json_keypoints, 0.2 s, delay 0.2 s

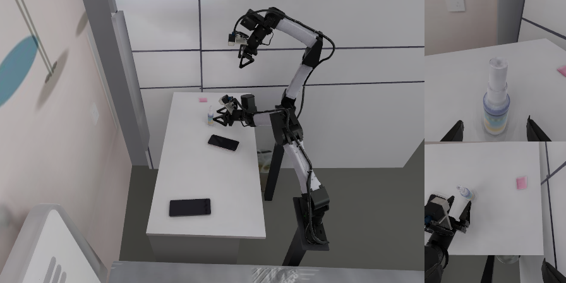R 272 -357 314, 49 0 -87, 0 -100 0, 92. L 381 -237 70, 90 -32 -29, -33 -94 2, 57. Camera 370 914 1032, 2 -71 -71, -100 -3 0
{"right": {"points": [213.1, -356.9, 418.4, 271.8, -300.6, 313.9, 271.8, -412.4, 313.5]}, "left": {"points": [272.2, -198.2, 104.3, 367.9, -272.9, 70.8, 393.1, -200.6, 69.1]}}

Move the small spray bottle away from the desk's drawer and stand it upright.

{"left": {"points": [296.8, -205.8, 92.9, 390.7, -281.2, 56.4, 417.0, -210.3, 55.9]}}
